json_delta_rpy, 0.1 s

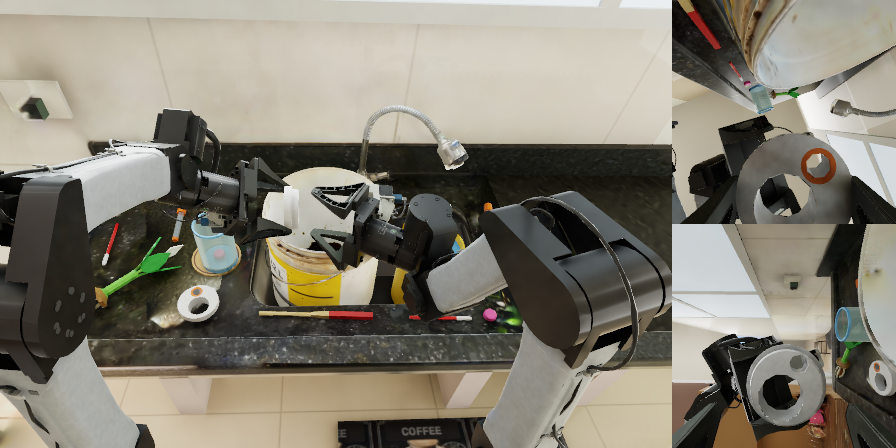R 357 -4 237, 51 86 1, 0 1 -100, 91. L 370 52 237, 20 -86 -47, 94 3 35, 76. Camera -120 6 702, 70 -6 -71, -4 -100 4

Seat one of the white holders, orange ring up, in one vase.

{"right": {"position": {"x": -0.6, "y": -3.1, "z": -0.1}, "grip": 1.00}, "left": {"grip": 0.75}}
